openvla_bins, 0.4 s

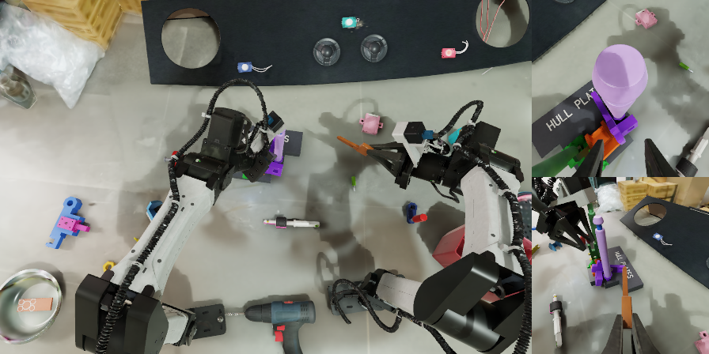R 233 -57 650, -82 -32 47, 49 -82 29, 8. L 3 -60 710, 54 -18 82, 65 71 -27, 37. Camera 829, 0 -31 -95

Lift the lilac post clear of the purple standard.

128 128 128 128 128 128 0 128 128 129 127 127 128 102
